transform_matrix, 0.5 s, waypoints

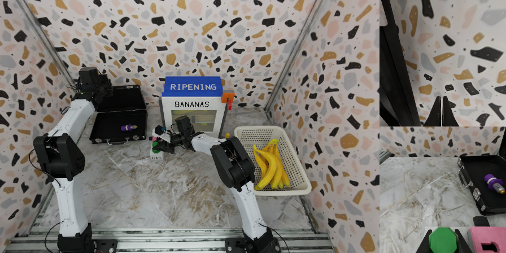R 404 93 93, -2 93 -36, 100 1 -1, 29. L 669 334 275, 94 10 -31, 31 5 95, 4. Camera -60 -57 795, 64 -2 -77, -1 -100 1
right matrix: 0.005 1.000 -0.018 0.404 0.361 0.015 0.932 0.093 0.932 -0.012 -0.361 0.093; gripper: 0.029
left matrix: -0.107 0.311 0.944 0.669 0.994 0.046 0.097 0.334 -0.014 0.949 -0.314 0.275; gripper: 0.004

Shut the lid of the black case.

right matrix: 0.010 1.000 -0.013 0.404 0.372 0.008 0.928 0.092 0.928 -0.014 -0.372 0.088; gripper: 0.000
left matrix: -0.106 0.325 0.940 0.672 0.994 0.037 0.099 0.336 -0.003 0.945 -0.327 0.264; gripper: 0.003
